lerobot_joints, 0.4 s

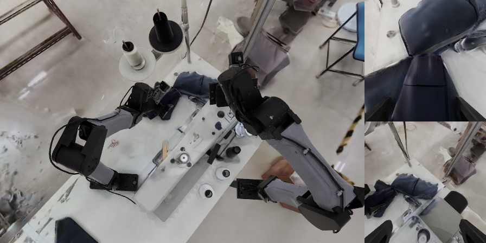R joints 41 84 93 -58 23 24, 327 -110 306, 70 10 -71, 14 -99 1, 89. L joints -20 102 43 13 18 16, 371 124 30, 51 -51 -70, -70 -71 1, 87. Camera 48 5 890, 25 4 -97, 5 -100 -2
{"right_j1.pos": 40.9, "right_j2.pos": 84.1, "right_j3.pos": 93.0, "right_j4.pos": -58.0, "right_j5.pos": 23.4, "right_j6.pos": 23.8, "right_grip.pos": 97, "left_j1.pos": -20.2, "left_j2.pos": 102.0, "left_j3.pos": 42.9, "left_j4.pos": 13.2, "left_j5.pos": 18.0, "left_j6.pos": 16.3, "left_grip.pos": 95}

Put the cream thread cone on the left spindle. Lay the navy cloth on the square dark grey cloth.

{"right_j1.pos": 40.9, "right_j2.pos": 84.1, "right_j3.pos": 93.0, "right_j4.pos": -58.0, "right_j5.pos": 23.4, "right_j6.pos": 23.8, "right_grip.pos": 98, "left_j1.pos": -20.4, "left_j2.pos": 104.5, "left_j3.pos": 46.9, "left_j4.pos": 7.3, "left_j5.pos": 17.1, "left_j6.pos": 19.0, "left_grip.pos": 95}
